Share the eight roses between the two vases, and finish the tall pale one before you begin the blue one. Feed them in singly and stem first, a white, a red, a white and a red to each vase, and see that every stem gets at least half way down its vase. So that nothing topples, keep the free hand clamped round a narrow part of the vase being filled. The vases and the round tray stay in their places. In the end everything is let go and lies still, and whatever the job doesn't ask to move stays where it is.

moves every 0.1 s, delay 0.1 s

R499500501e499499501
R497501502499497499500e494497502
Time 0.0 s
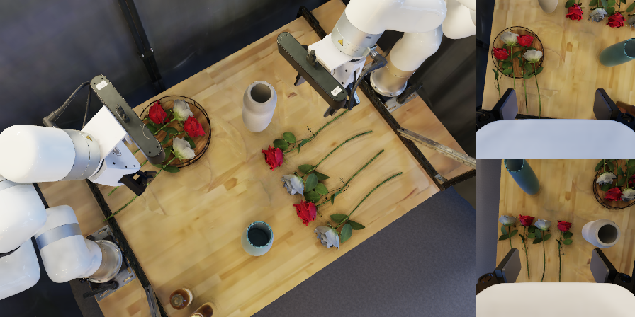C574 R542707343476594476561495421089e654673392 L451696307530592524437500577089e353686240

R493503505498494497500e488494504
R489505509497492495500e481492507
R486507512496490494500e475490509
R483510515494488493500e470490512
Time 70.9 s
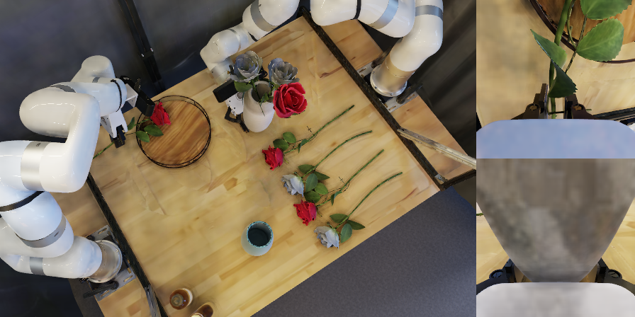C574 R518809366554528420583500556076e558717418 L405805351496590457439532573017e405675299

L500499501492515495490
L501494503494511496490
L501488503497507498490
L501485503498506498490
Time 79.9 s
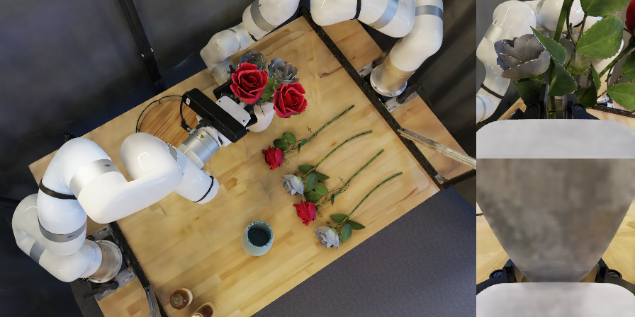C574 R518809366554528420583500556076e558717418 L513741367567501574426506567017e431682297

L500504501
L501503500
L501503501
L501504501
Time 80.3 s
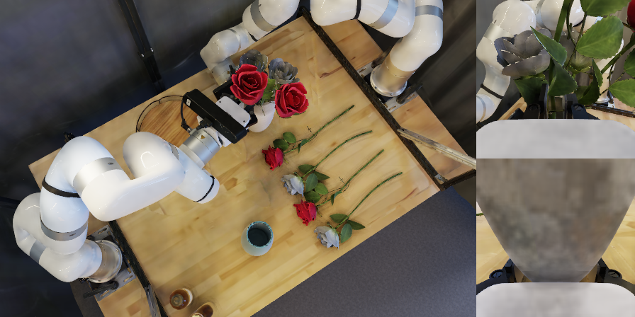C574 R518809366554528420583500556076e558717418 L513742367567501574426506567017e432683298

L500504500
L501504500
L501503500
L501504500
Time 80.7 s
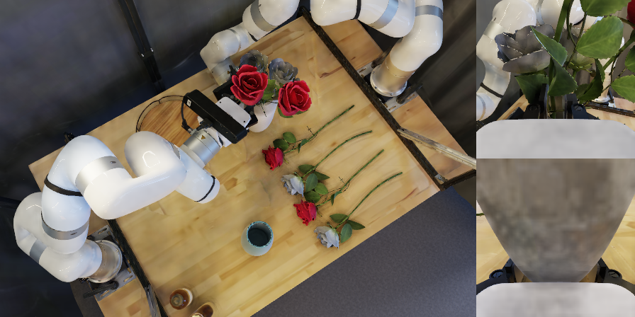C574 R519809366554528420583500556076e558717418 L513744367567501574426506567017e433684299

L501503501
L501504501
L501504500
L500503500
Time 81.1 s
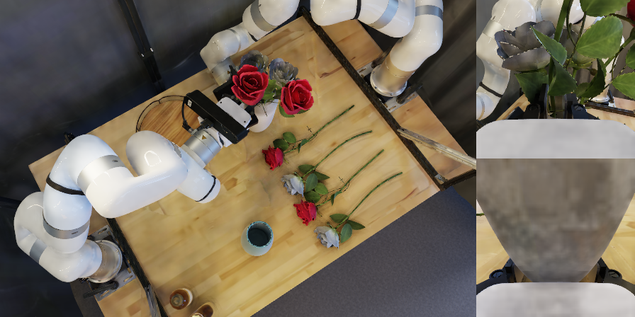C574 R519809366554528420583500556076e558717418 L514744368567501574426506567017e433684299

L500502500
L500502500
L500502500
L500502500
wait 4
L500501500500500500517
L500501500500500500517
L500501500500500500514
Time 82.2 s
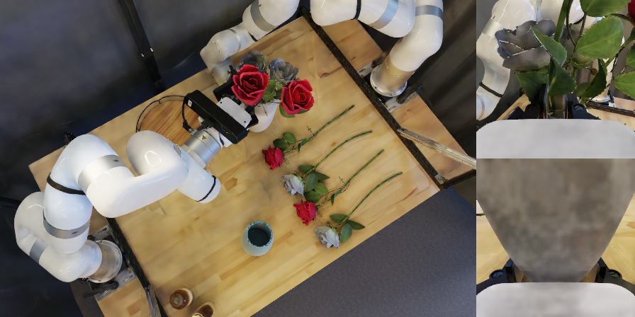C574 R519809366554528420583500556076e558717418 L513745368567501574426506567028e433685300

hold
hold
hold
hold
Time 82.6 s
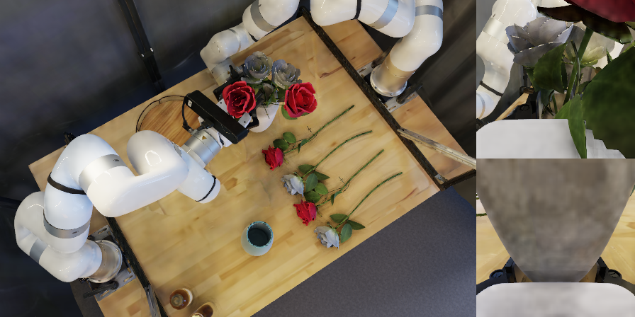C574 R519809366554527420583500556076e558717418 L513745368567501574426506567031e433685300

hold
hold
hold
hold
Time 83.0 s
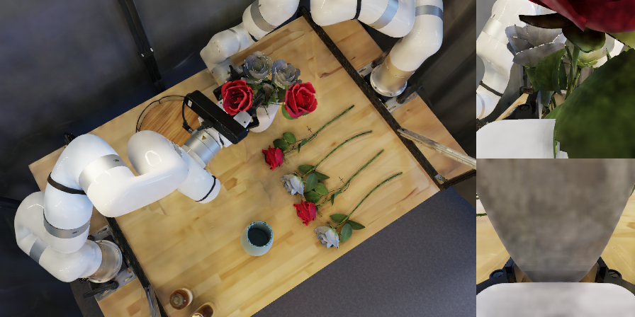C574 R519809366554527420583500556076e558717418 L514745368567501574426506567032e432683298

L496498496e497496496
L487493486498501502500e488484485
L474488475495501504500e476471470
L462485467495500505500e468465458
L457489463495500505500e467469454
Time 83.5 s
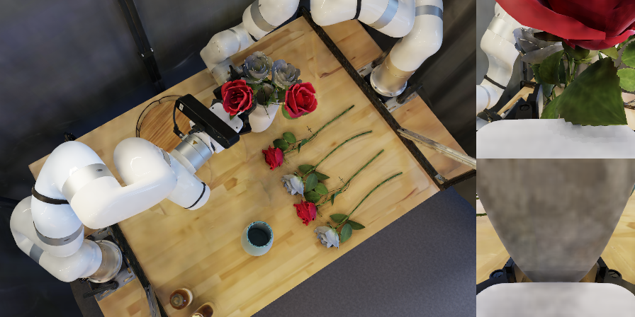C574 R519809366554527420583500556076e558717418 L507742361567507573426507567032e427678292

L458495468496499505500e470476458
L470498479498499504500e480486471
L487499491e491495487
L496499499
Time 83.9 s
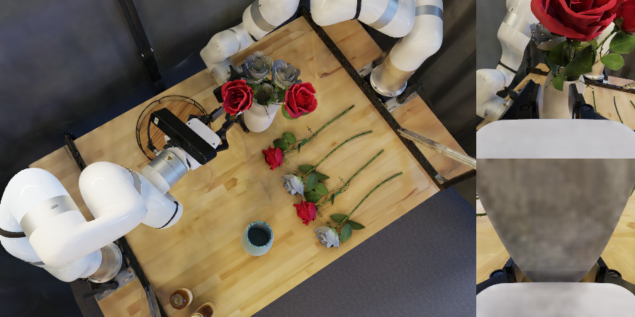C574 R519809366554528420583500556076e558717418 L493741350567515573426506566032e418669278

hold
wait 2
R500500500499500499490
R500500500498500498490
R500500500498500498490
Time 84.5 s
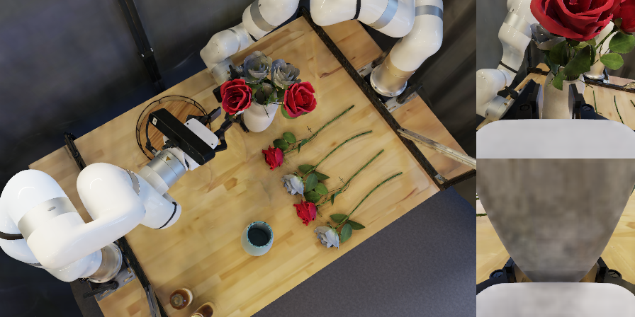C574 R518809366554526420583500556076e557717418 L493741350566515573425506566032e417669277

R500500500498500498490
R500500500497500497490
R500500500497500497490
hold
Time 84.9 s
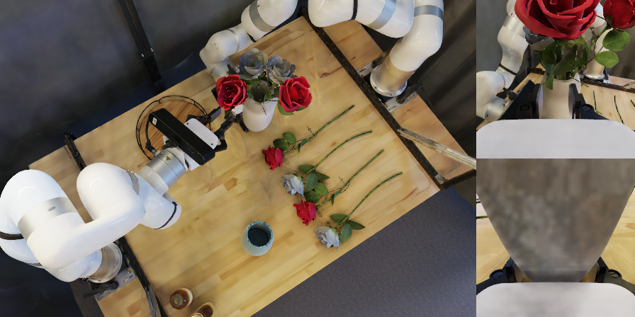C574 R518809366555522419583499556076e557720419 L493741350566515573425506566032e417669277

hold
hold
hold
hold
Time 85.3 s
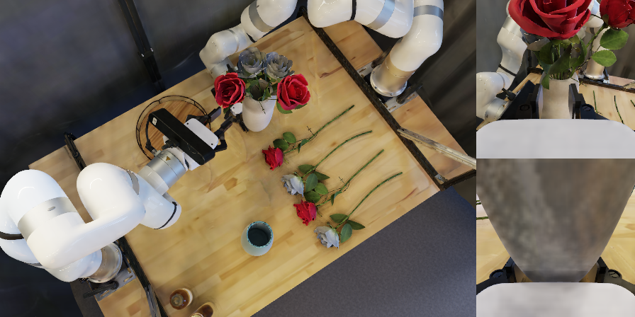C574 R518809366555522419583499556076e556721419 L493741350566515573425506566032e417669277

hold
R501500499500499500514 L500500500500500500540
R501500499500499500513 L500500500500500500540
R500500500500500500511 L500500500500500500540
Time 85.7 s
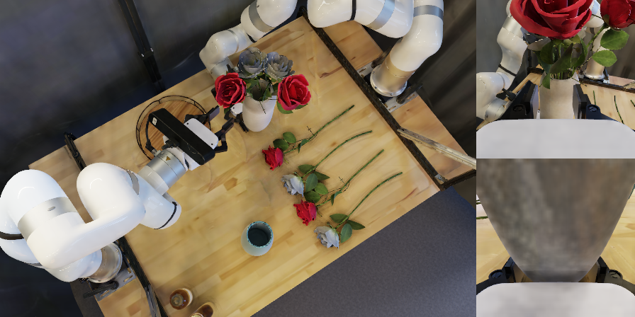C574 R518809366555522420583499556084e556721419 L493741350566515573425506566061e417669277

L500500500500500500527
L500500500500500500515
L500500500500500500506
hold
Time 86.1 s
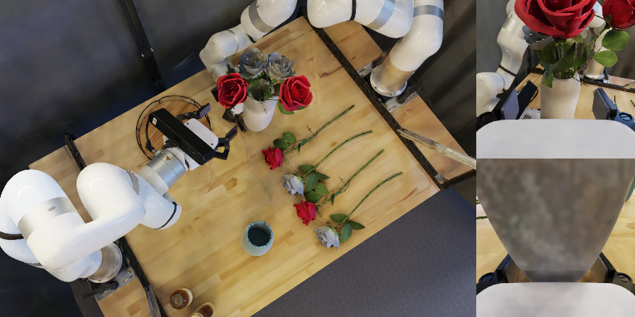C574 R518809366555522419583499556088e556721419 L493741350566515573425506566088e417669277

hold
hold
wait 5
R497498504
R494496509
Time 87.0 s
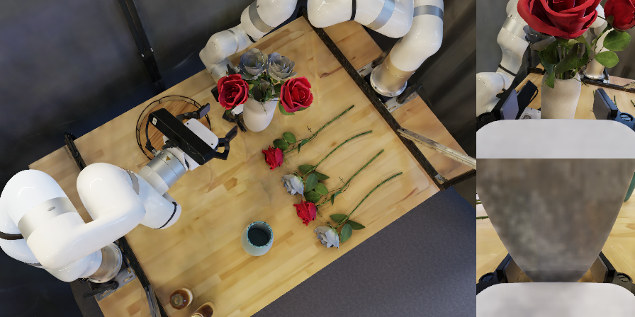C574 R518808367555522420583499556088e556721419 L493741350566515573425506566088e417669277

R492496512
R492496512
R492496511
R492496511
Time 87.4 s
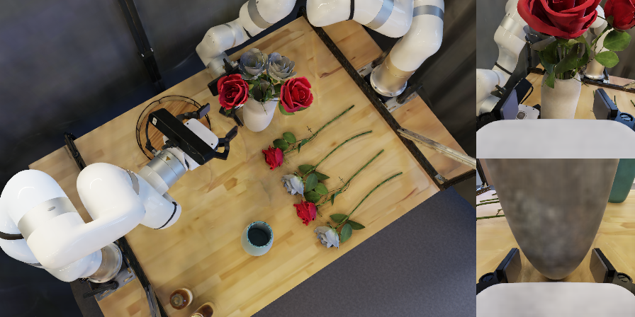C574 R515806371555522420583499556088e556723421 L493741350566515573425506566088e417669277

R493497511
R493497510
R494498509
R494498508
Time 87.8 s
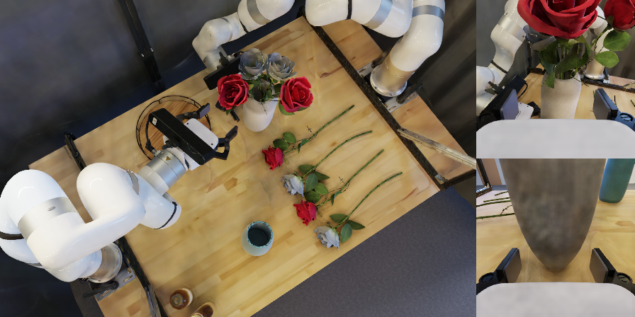C574 R512805375555522419583499556088e556725423 L493741350566515573425506566088e417669277

R495498507
R495498507
R496498506
R497499505
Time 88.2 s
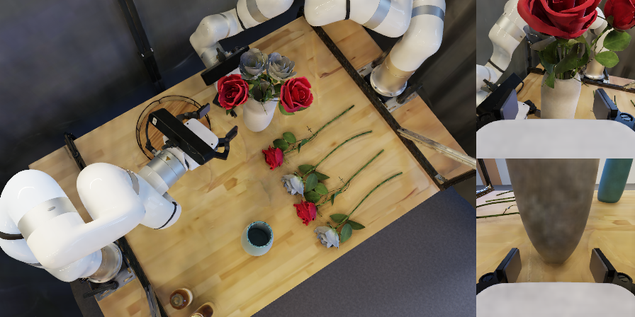C574 R510804378555522419583499556088e556726424 L493741350566515573425506566088e417669277

R497499504
R497499504
R497499504
R498499504
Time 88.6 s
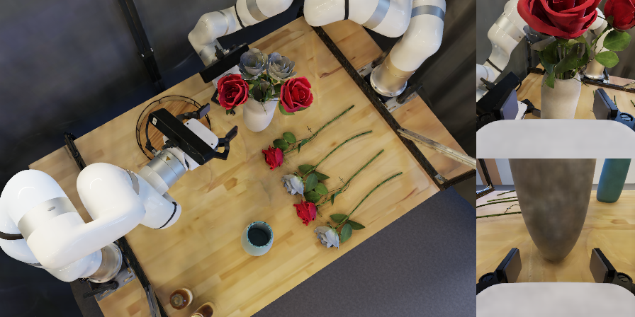C574 R509803380555522419583499556088e556728425 L493741350566515573425506566088e417669277

R498499504
R498499503
R498500503
R499500503
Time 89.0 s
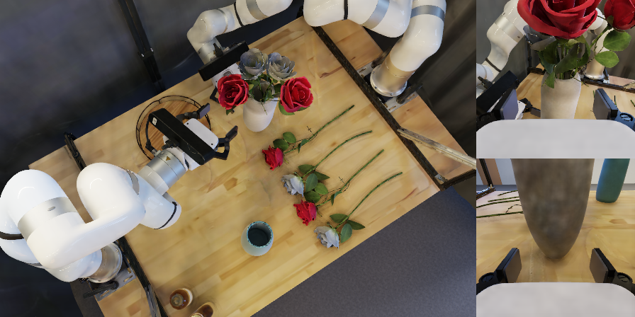C574 R508803381555522419583499556088e556729425 L493741350566515573425506566088e417669277

R499500503
R498499502
R498499502
R498499503
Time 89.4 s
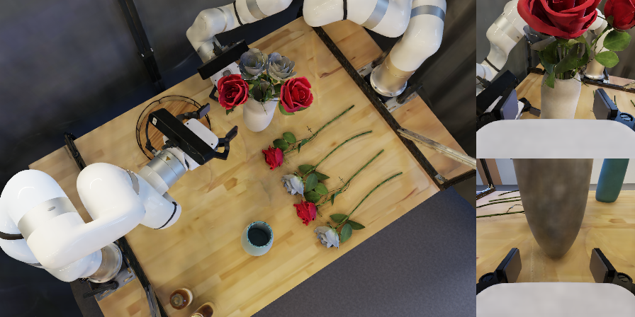C574 R508802382555522419583499556088e556729426 L493741350566515573425506566088e417669277

R498499503
R498500503
R499500502
R499500502
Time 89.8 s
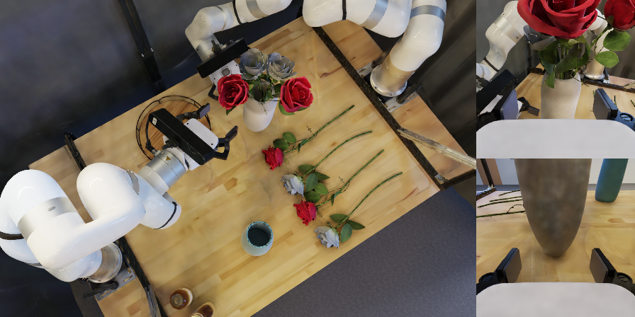C574 R507802383555522419583499556088e556730426 L493741350566515573425506566088e417669277

hold
hold
hold
hold
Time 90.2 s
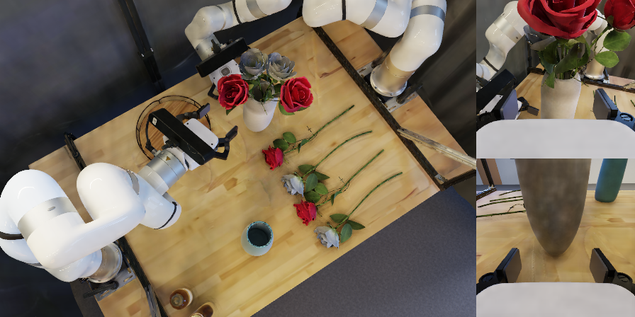C574 R507802383555522419583499556088e556731426 L493741350566515573425506566088e417669278

L502502497501501501500e502501502
L506509490501505503500e504502507
L512519479502511505500e507505512
L516528469502515507500e510508518
L516535460502518509500e511510523
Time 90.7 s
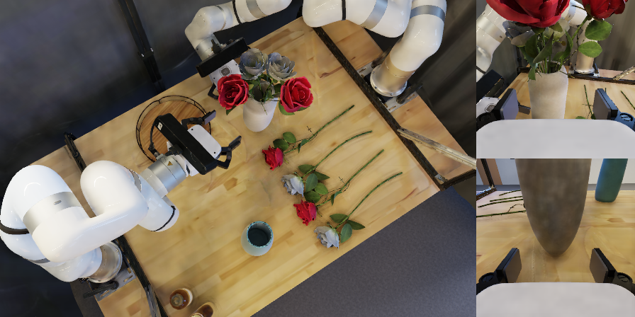C574 R507802383555522419583499556088e556731426 L498747342575517564436498577088e419671282

L517536449502522508500e511512525
L514535439500525506500e512515528
L508532435499525503500e511518530
L504524432499525500500e511520531
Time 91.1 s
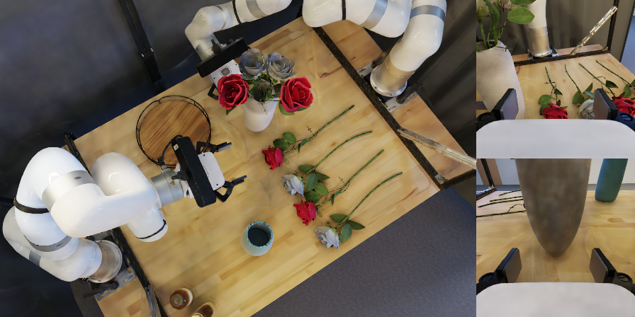C574 R507802383555522419583499556088e556731426 L504759317592522534467491594088e423676293

L499516432497524497500e510522531
L494506436496522494500e507522529
L491499442495519492500e506522526
L489493451494516492500e504520523
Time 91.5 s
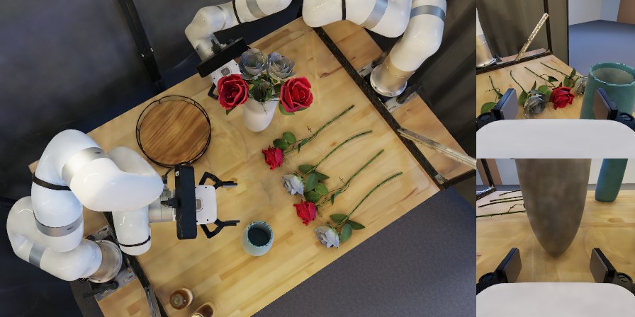C574 R507802383555522419583499556088e556731426 L503761290599513501500494600088e427684304

L489491462494512492500e502516518
L491491474496508493500e502513513
L494495485497505496500e501508508
L498498495e499502503
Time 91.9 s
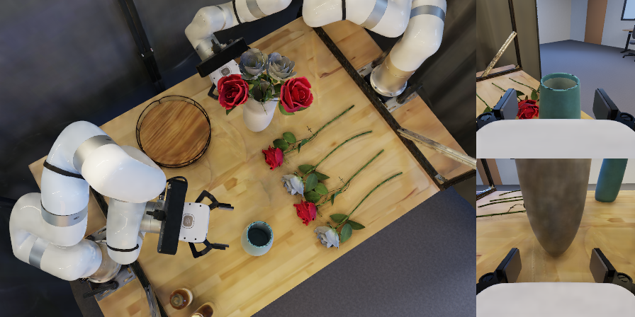C574 R507802383555522419583499556088e556731426 L499757278599503487513500599088e428690310

hold
hold
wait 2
R499499500e500500500
R496498499504500499500e500497498
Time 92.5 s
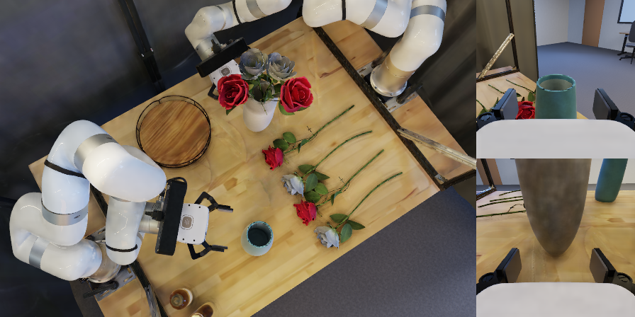C574 R507802383555522419583499556088e556730426 L499757278599503487513500599088e428690310

R492495498508500499500e500491495
R488491496512501500500e501485493
R484488495516502500500e502480491
R480483494518502500500e502478489
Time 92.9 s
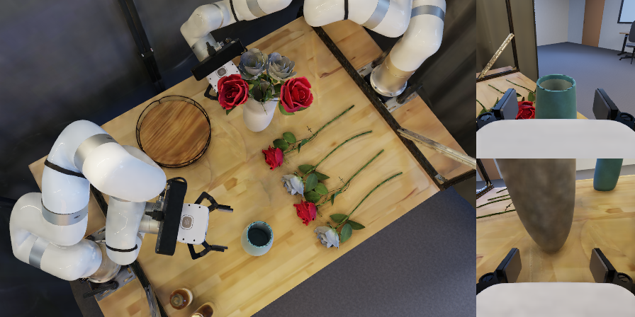C574 R502800383554535424584487553088e556726423 L499757278599503487513500599088e428690310

R476479493519504501500e503477486
R473475492521506502500e506472485
R472470493523508503500e508469485
R469464491522509505500e510468484
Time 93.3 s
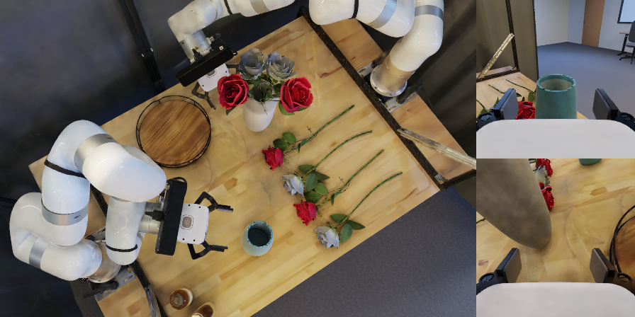C574 R491791380547559434588472538088e558715418 L499757278599503487513500599088e428690310

R468458489521511506500e512468483
R467453489520513508500e514468484
R468448488519515509500e517467484
R469443486516516511500e519468485
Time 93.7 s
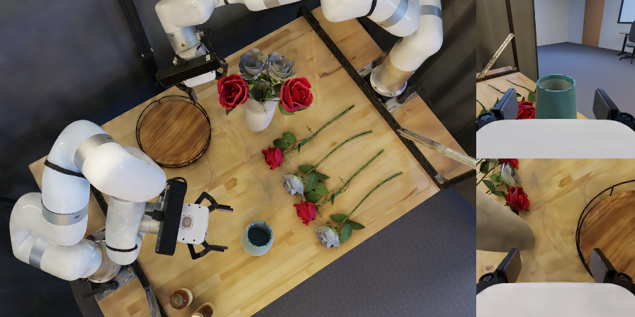C574 R478774376528581448596472510088e564703411 L499757278599503487513500599088e428690310

R472440485514516512500e520470486
R475437485511517512500e521472487
R479436483508517512500e521475488
R483437485506516512500e521478490
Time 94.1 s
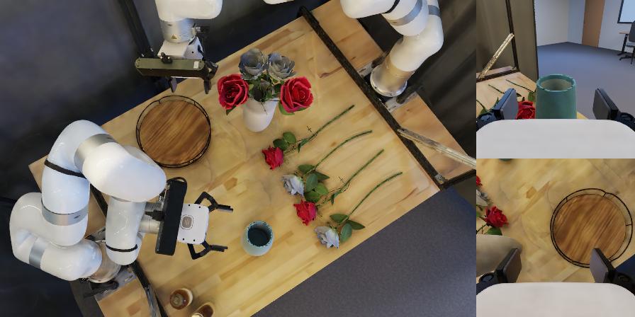C574 R466750370502591460597489480088e571692406 L499757278599503487513500599088e428690310

R486440486504514512500e520480492
R490444486502512511500e518483493
R494451488501511509500e516486495
R496460491500509507500e513489496
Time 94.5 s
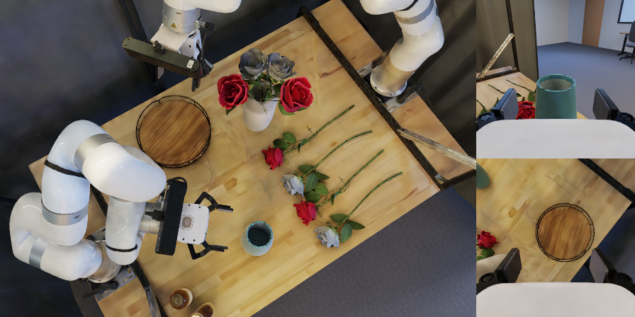C574 R462727365480592465592505460088e579685403 L499757278599503487513500599088e428690310

R498471493500506506500e509492498
R499483496500503504500e506495499
R501493497e502499499
hold
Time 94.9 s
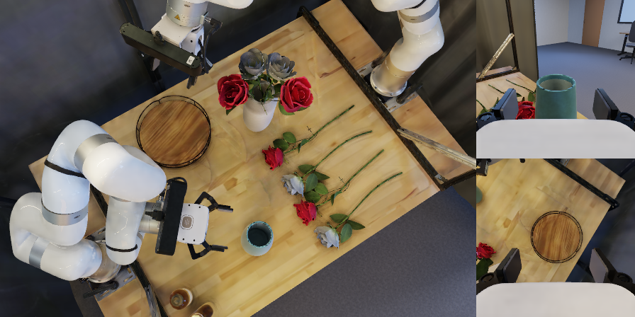C574 R461719363473590466589510456088e582682403 L499757278599503487513500599088e428690310

hold
hold
hold
R501501497e499501499
R504506488500501498500e500500496
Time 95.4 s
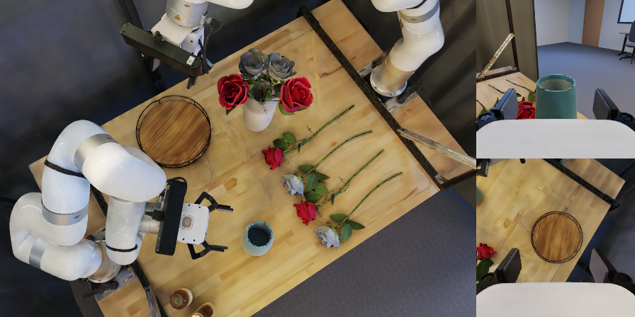C574 R461719363473590466589510455088e582682402 L499757278599503487513500599088e428690310

R510514476500502496500e502499493
R516522464500502494500e504498490
R524528455501503493500e507497487
R531532446502504492500e510496485
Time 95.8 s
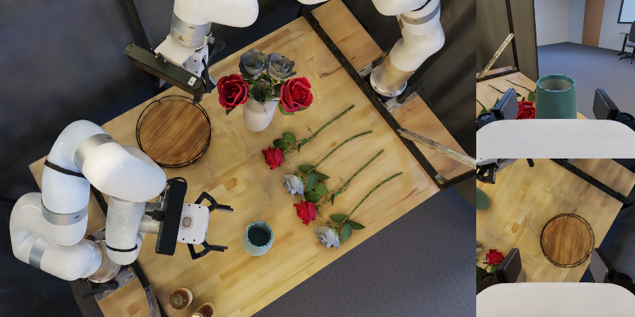C574 R467727350478592468587503450088e584681398 L499757278599503487513500599088e428690310

R541537440502504491500e512495483
R549542437502504491500e514495483
R557545437504504491500e515494483
R566547439505504491500e516495483
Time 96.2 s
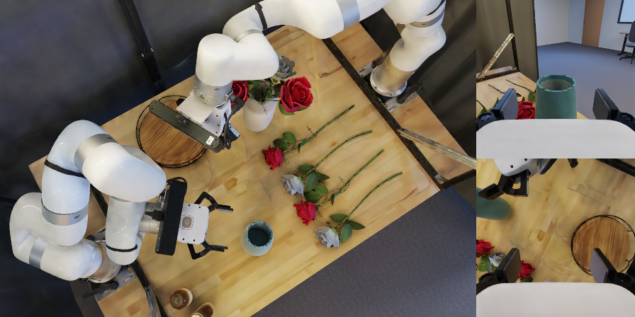C574 R485743325487595473582495443088e589679391 L499757278599503487513500599088e428690310

R574548440506504491500e518495483
R581548447506504492500e520495484
R585548454507503494500e521494486
R588547463508503494500e521494488
